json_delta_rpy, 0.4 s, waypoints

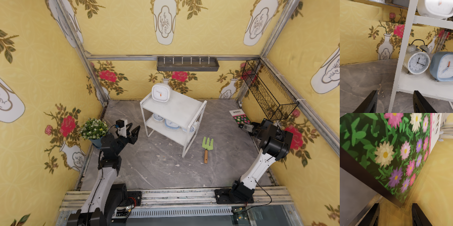R 459 -592 7, 73 -26 -63, 60 -21 78, 41. L 315 240 242, 89 -45 -7, -44 -89 14, 50. Camera -130 61 894, 64 -2 -77, -2 -100 1

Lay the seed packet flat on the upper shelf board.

{"right": {"position": {"x": 33.5, "y": 2.7, "z": -3.7}, "rotation": {"roll": -0.6, "pitch": -3.4, "yaw": 1.1}, "grip": 0.43}, "left": {"position": {"x": -0.1, "y": -0.2, "z": 0.0}, "grip": 0.55}}
